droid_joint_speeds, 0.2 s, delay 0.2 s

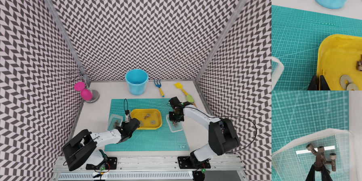R joints 19 91 58 -50 5 25, 280 -225 48, 12 -5 -99, -12 -99 4, 12. L joints -51 81 31 2 -36 -44, 279 117 63, 78 -5 -62, 5 -99 15, 7. Camera -87 66 882, 63 1 -78, -1 -100 -2

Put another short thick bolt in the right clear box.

[0.01, 0.00, -0.01, 0.01, 0.00, 0.00, 0.92, 0.00, 0.00, 0.00, 0.00, 0.00, 0.00, 0.98]
